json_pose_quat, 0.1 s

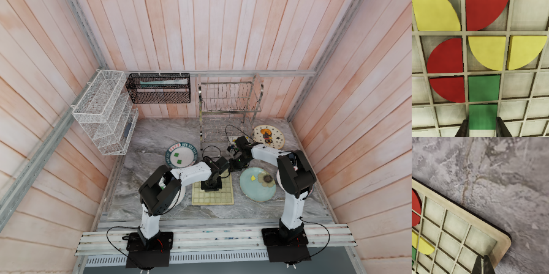R 335 -93 19, -2 45 -89, 31 -85 -43, 2. L 226 15 23, 1 -10 -99, -1 -99 10, 23. Camera -107 68 892, 62 -3 -78, -3 -100 1
{"right": {"position": [0.335, -0.093, 0.019], "rotation": [0.231, -0.960, -0.154, -0.027], "gripper": 0.002}, "left": {"position": [0.226, 0.015, 0.023], "rotation": [0.051, 0.999, -0.002, 0.006], "gripper": 0.023}}

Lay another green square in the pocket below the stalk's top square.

{"right": {"position": [0.325, -0.106, -0.003], "rotation": [0.192, -0.971, -0.146, -0.003], "gripper": 0.001}, "left": {"position": [0.222, 0.011, 0.028], "rotation": [0.058, 0.998, -0.007, -0.006], "gripper": 0.013}}
